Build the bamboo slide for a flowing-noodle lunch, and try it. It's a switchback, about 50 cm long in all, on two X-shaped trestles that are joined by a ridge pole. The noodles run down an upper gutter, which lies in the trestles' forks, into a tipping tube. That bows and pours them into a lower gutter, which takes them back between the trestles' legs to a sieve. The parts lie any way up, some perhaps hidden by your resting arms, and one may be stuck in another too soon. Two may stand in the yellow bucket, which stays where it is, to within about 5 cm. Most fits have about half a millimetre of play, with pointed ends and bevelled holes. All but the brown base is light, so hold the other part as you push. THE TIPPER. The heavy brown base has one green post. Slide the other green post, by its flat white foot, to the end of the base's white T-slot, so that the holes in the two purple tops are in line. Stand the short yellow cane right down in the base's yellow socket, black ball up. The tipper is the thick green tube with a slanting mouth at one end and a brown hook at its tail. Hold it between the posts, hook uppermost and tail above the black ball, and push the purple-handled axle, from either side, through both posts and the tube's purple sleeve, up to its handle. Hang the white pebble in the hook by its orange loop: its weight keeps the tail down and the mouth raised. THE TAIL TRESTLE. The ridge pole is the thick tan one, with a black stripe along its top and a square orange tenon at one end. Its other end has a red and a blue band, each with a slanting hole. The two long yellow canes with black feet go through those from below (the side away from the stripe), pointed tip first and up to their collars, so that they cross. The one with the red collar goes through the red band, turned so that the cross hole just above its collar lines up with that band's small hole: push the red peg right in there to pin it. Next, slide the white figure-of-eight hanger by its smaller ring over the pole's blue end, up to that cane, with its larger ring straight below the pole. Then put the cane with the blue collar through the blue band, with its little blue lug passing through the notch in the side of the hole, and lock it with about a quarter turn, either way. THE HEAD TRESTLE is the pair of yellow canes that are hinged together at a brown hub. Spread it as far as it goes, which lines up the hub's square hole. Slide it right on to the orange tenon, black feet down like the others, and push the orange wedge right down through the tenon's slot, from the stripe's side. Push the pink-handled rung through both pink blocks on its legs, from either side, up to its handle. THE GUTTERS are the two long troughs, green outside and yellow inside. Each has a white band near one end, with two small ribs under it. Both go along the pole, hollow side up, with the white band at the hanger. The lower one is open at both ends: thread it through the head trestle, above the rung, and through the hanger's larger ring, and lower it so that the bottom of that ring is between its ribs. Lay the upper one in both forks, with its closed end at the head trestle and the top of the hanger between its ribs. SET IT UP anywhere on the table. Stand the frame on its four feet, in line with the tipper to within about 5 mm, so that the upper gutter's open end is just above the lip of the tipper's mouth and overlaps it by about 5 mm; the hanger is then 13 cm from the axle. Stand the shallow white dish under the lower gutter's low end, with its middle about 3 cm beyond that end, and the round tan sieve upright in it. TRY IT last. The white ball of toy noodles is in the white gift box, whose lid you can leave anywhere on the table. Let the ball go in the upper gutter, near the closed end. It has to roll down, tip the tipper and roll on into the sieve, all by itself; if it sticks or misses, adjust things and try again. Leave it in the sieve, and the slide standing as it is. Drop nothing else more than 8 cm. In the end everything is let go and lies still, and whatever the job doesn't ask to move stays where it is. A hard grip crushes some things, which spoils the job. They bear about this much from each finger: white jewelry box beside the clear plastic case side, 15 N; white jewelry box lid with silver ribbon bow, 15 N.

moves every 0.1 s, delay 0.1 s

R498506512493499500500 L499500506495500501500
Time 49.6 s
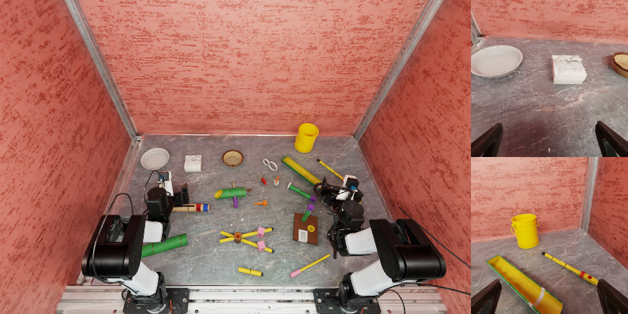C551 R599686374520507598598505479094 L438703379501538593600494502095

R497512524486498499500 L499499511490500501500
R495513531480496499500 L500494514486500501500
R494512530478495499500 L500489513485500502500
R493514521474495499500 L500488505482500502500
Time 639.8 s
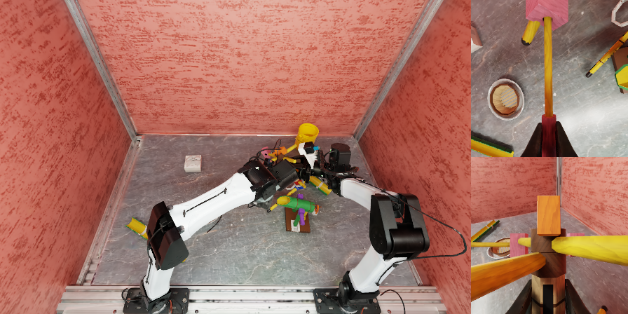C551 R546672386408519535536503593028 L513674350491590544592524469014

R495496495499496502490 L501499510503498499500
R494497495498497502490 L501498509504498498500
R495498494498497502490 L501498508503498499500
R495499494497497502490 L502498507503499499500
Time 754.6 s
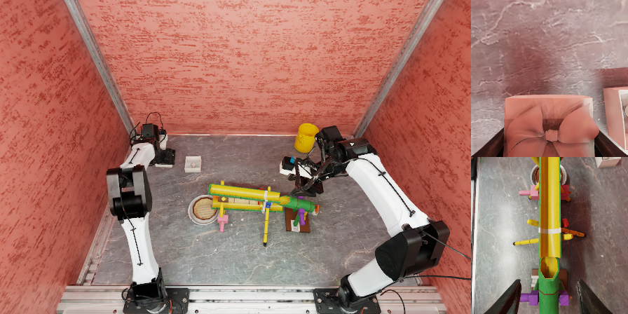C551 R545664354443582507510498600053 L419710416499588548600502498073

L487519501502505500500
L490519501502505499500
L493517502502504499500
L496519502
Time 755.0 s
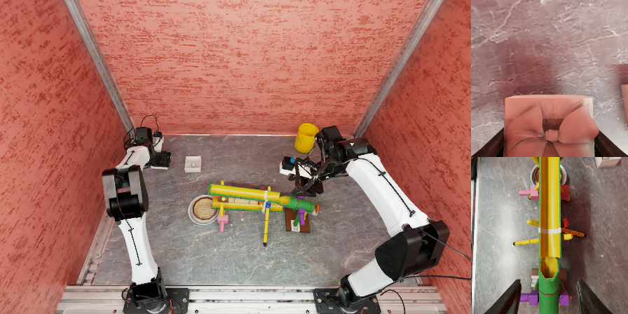C551 R545664354443582507510498600053 L414712416500587549600503495073

L500521503
L502522503
L502523502
L502524501
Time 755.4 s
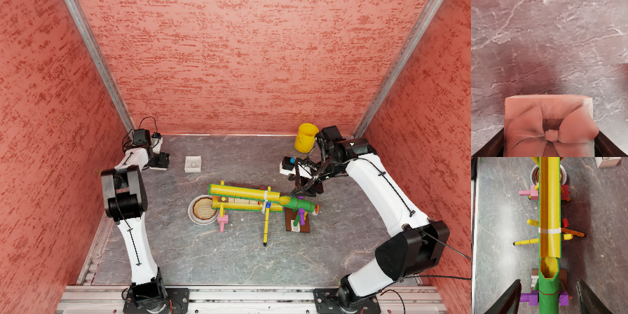C551 R545664354443582507510498600053 L413713416500586551600503494073

L502525500
L501526500
L501525500
L501522500
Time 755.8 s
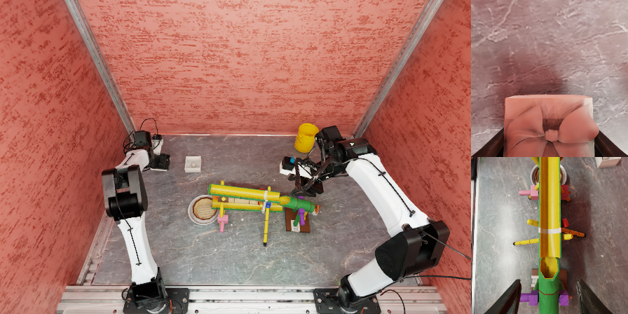C551 R545664354443582507510498600053 L413716416501586552600503493073

L501519500
L501517500
L501517500
L501517500
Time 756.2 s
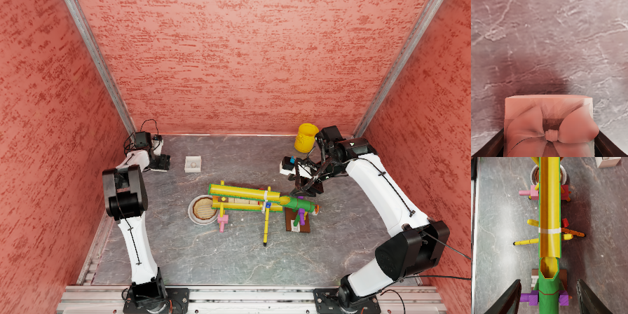C551 R545664354443582507510498600053 L413717416501586552600503493073

L501515499
L501510499
L500503499
hold
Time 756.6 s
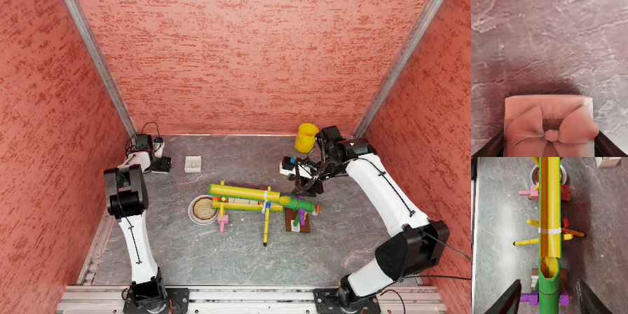C551 R545664354443582507510498600053 L414721416502586550600502493073

hold
hold
hold
L500501499499500500522
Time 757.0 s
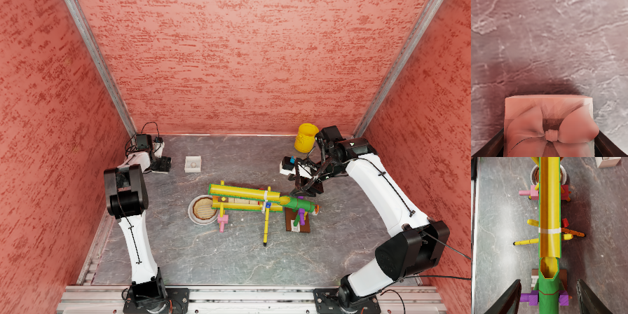C551 R545664354443582507510498600053 L414721416502586551600502493073

L500501499499500500522
L500501499499499500513
hold
hold
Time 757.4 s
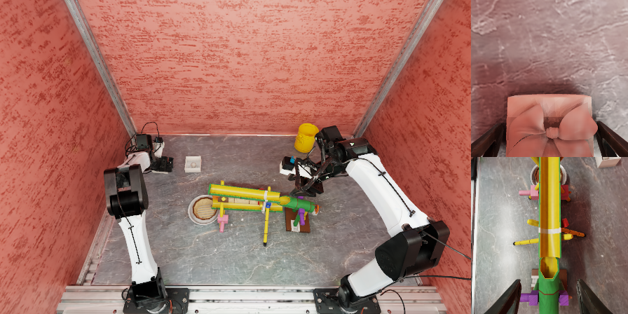C551 R545664354443582507510498600053 L414721416502586551600502492094

hold
L500491493
L499481487
L499472482
L499463477
L498464485
L499466495504500501500
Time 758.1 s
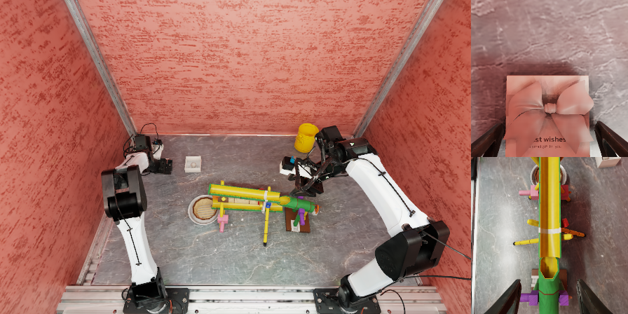C551 R545664354443582507510498600053 L413719411503588547600501493094

L499472501505501501500
L500477502504501501500
L500478502504501501500
L500477503505501501500
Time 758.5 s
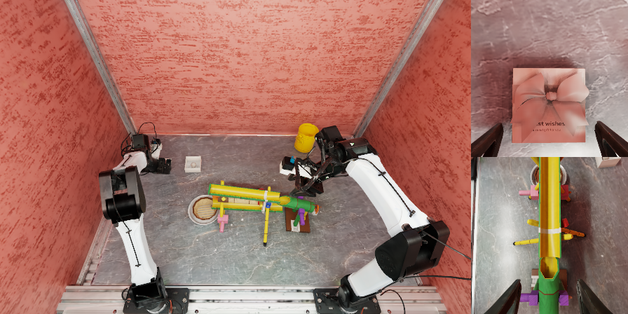C551 R545664354443582507510498600053 L413717409503589546600500493094

L500478504505501501500
L500481504505500501500
L500491503
hold
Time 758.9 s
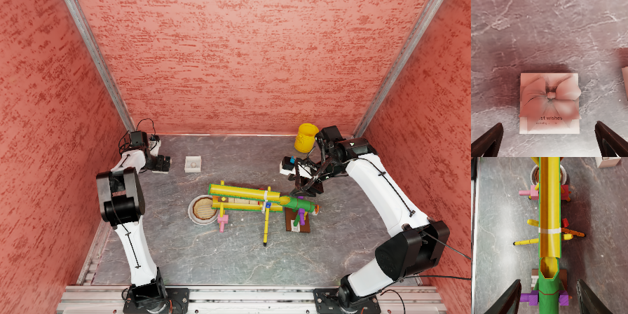C551 R545664354443582507510498600053 L413711410502587550600502493094

L500504501
L500504501
L500504501
L500504500
L500504500
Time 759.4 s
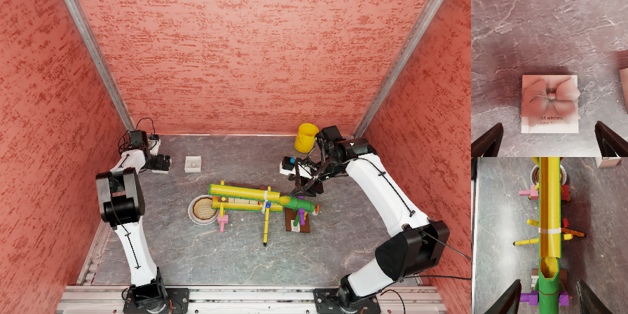C551 R545664354443582507510498600053 L413710411502586551600502493094

L500504500
L500503500
L500503500
L500503500
L500503500
L500503500
L500503500
L500503500
L500503500
L500503500
L509493505497500500500
L518484511495499499500
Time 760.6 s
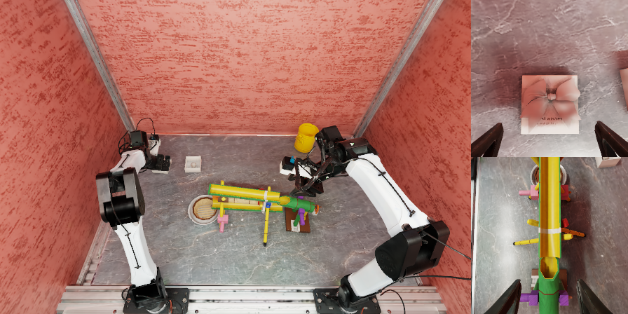C551 R545664354443582507510498600053 L413711411502586550600502493094

L527472515493498499500
L534465514492497500500
L540469505490496500495
L540477496486495500495
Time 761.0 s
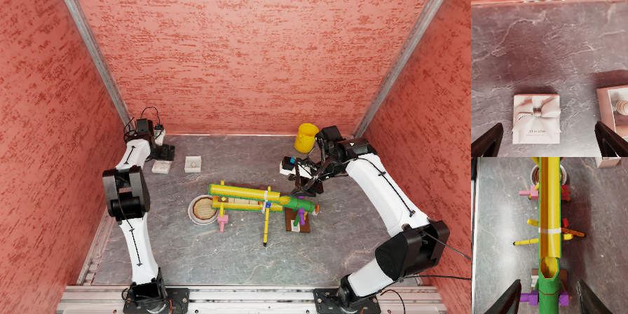C551 R545664354443582507510498600053 L421701419503587550600501493093

L540493488484494501495
L540503485483493502495
L538516482483493502495
L533520484485493503495
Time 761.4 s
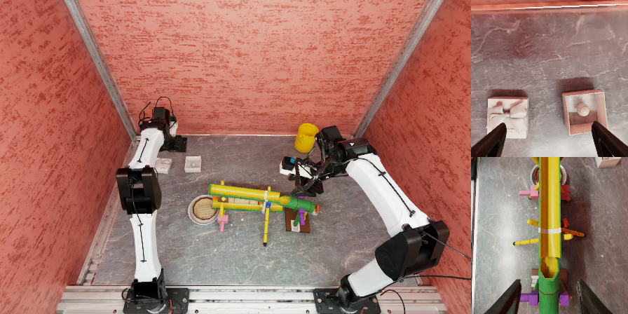C551 R545664354443582507510498600053 L435696420503591542600499496086

L526520486488494503495
L512512489492495504495
L508507492495495504495
L507504494497496504495
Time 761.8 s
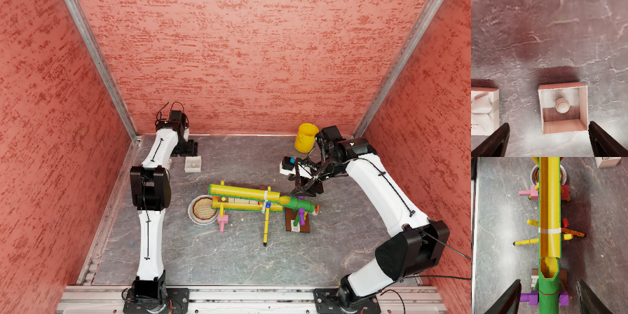C551 R545664354443582507510498600053 L445703417501595531600499499080

L509505496497497504495
L511507496497498504495
L511508496497498504495
L508506495497498504495
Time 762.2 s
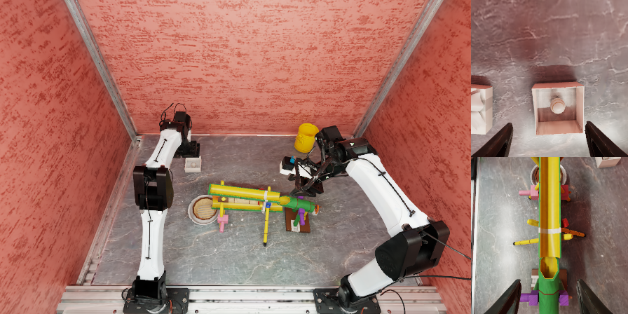C551 R545664354443582507510498600053 L447705416499595530600501501073

L506504496497498503495
L505505496497498503495
L505505496497498503495
L504503496498499504495
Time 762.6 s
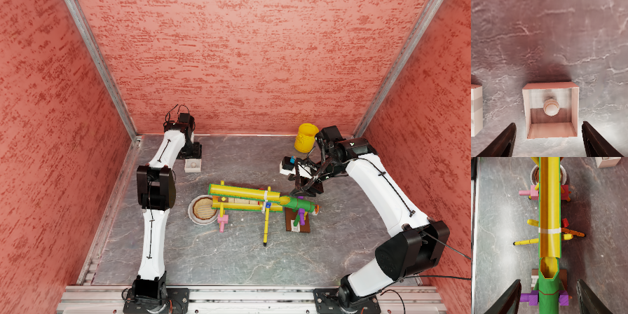C551 R545664354443582507510498600053 L449707416498596528600501503066

L503500496499499504495
L501498497499500503495
L500498497499500503495
L499498497499500503495
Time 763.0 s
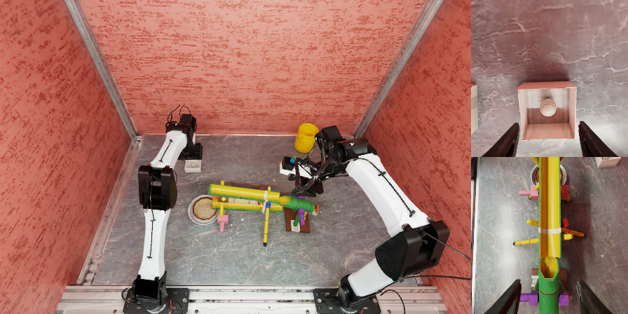C551 R545664354443582507510498600053 L451708416498596527600502503060

L499498497499500503495
L500498497499500503495
L500498498499500502495
L501497499500500501495
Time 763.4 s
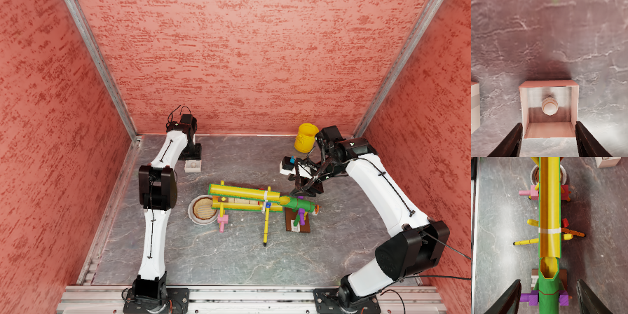C551 R545664354443582507510498600053 L450708415496596527600504503053

L500499500500500500495
L499501500500499500495
L499501500500499500495
L499501500500500500495
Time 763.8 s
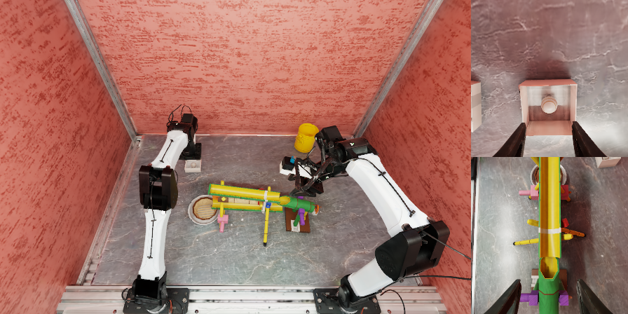C551 R545664354443582507510498600053 L450707415495596527600504503046

hold
hold
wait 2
L499508500500498498495
L498515500499495496495
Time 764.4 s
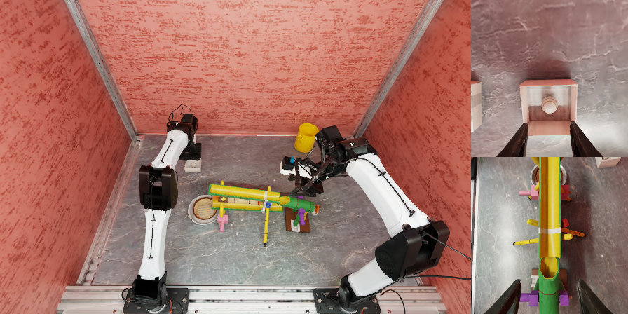C551 R545664354443582507510498600053 L450707415495596527600504503041

L499519500499495496495
L500517502501495495495
L500516504501496496500
L499514505501497497500
